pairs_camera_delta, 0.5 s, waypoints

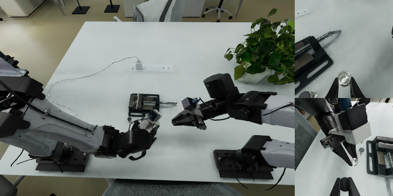R 106 89 469, -85 40 35, -15 -81 56, 14. L 34 118 537, 62 -23 75, 70 60 -39, 20. Camera 563, -1 -56 -83

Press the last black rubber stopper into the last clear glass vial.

R: position x=-27 y=+0 z=-7 rotation rx=-0.3 ry=-17.3 rz=+0.4 grip=-7 | L: position x=+6 y=+20 z=-37 rotation rx=+0.0 ry=+16.1 rz=+18.8 grip=-13
